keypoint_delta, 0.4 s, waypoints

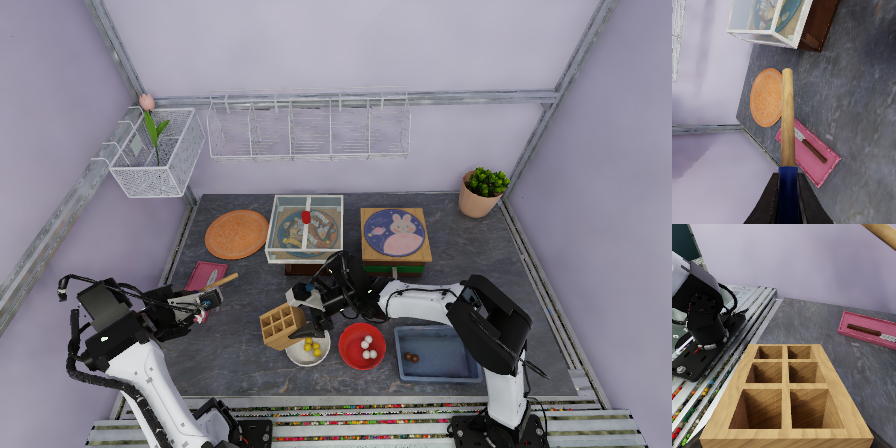R -115 742 326, -90 32 -29, -31 1 95, 70. L -318 646 340, 18 63 76, 32 69 -65, 13. Camera 887, -1 77 64, 100 1 0

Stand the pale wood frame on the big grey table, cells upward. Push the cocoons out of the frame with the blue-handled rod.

R468499512457498601518496561 L467541528509476518505500497
